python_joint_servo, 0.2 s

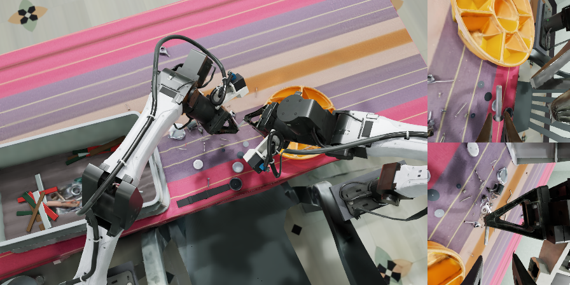R joints 50 77 48 -15 5 -85, 258 -111 152, 54 50 -68, 50 46 73, 30. L joints -46 144 134 -71 46 18, 272 -67 108, -43 -58 -69, -77 -16 62, 11. Camera 56 60 908, 24 -9 -97, -34 -94 0
right.servo_j([0.866, 1.343, 0.838, -0.254, 0.094, -1.481])
right.gripper.move(0.030)
left.servo_j([-0.805, 2.519, 2.344, -1.234, 0.805, 0.321])
left.gripper.move(0.011)

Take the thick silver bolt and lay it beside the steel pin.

right.servo_j([0.868, 1.357, 0.817, -0.241, 0.106, -1.475])
left.servo_j([-0.808, 2.516, 2.349, -1.234, 0.816, 0.329])
left.gripper.move(0.000)
